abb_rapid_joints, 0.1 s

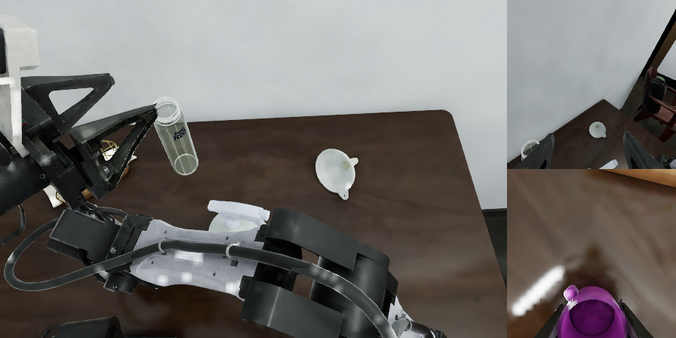R joints 72 123 85 -29 10 20, 173 233 29, 28 34 -90, 78 -63 0, 48. L joints 8 42 66 -37 53 -1, 213 127 421, 70 -70 -13, -67 -71 19, 65. Camera 3 1 720, 43 2 -90, 1 -100 -1
T_ROB_R: MoveAbsJ [72.5,123.0,85.3,-28.6,9.8,19.6], vmax, fine, tool0;
T_ROB_R: g_MoveTo 48.2;
T_ROB_L: MoveAbsJ [8.1,41.9,66.0,-37.2,52.7,-0.8], vmax, fine, tool0;
T_ROB_L: g_MoveTo 64.8;

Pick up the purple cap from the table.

T_ROB_R: MoveAbsJ [66.3,115.9,87.1,-30.5,-3.4,23.5], vmax, fine, tool0;
T_ROB_R: g_MoveTo 37.6;
T_ROB_L: g_MoveTo 65.6;
